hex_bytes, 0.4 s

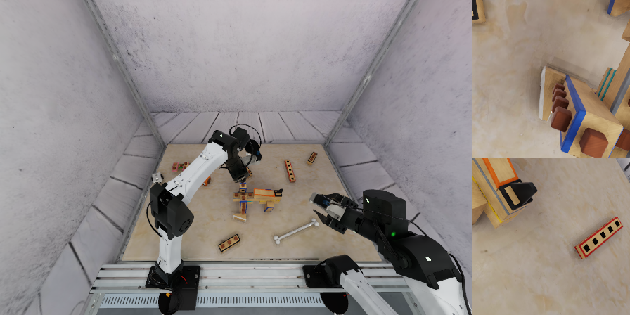R 296 517 230, -32 64 70, 50 -51 70, 57. L 19 572 389, 26 96 12, 40 1 -92, 57. Camera 784, 0 76 65, 100 0 0

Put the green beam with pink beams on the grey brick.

8008008008008008005FF6655DB7B78E484D5E05EF
